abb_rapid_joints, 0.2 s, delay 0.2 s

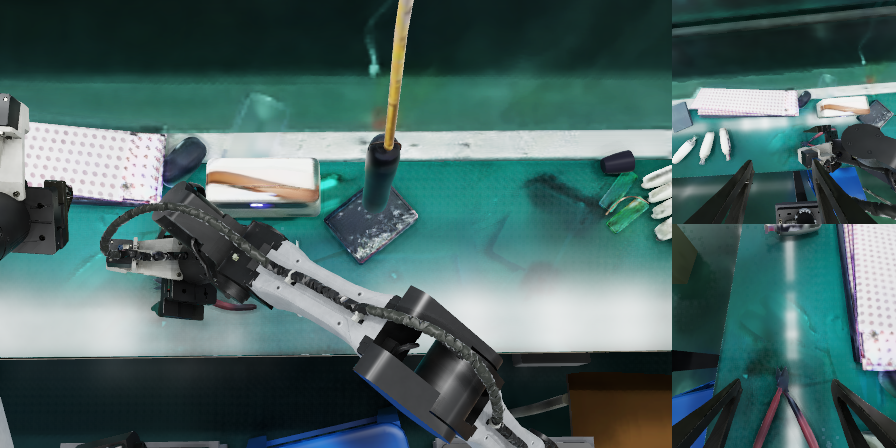R joints 54 124 88 -19 -22 -28, 261 219 58, 1 66 -75, 100 -1 0, 92. L joints 13 76 96 -77 8 15, 295 294 311, 55 -1 -84, -7 -100 -3, 59. Camera 60 -12 1054, 26 0 -97, -1 -100 0
T_ROB_R: MoveAbsJ [54.3,123.9,87.9,-18.6,-22.4,-28.2], vmax, fine, tool0;
T_ROB_R: g_MoveTo 92.5;
T_ROB_L: MoveAbsJ [13.0,76.4,95.8,-77.0,7.8,14.9], vmax, fine, tool0;
T_ROB_L: g_MoveTo 59.2;

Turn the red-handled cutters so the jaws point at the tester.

T_ROB_R: MoveAbsJ [54.2,124.2,88.1,-18.1,-23.0,-28.4], vmax, fine, tool0;
T_ROB_R: g_MoveTo 93.2;
T_ROB_L: MoveAbsJ [12.9,76.4,95.8,-76.4,7.7,14.9], vmax, fine, tool0;
T_ROB_L: g_MoveTo 59.8;
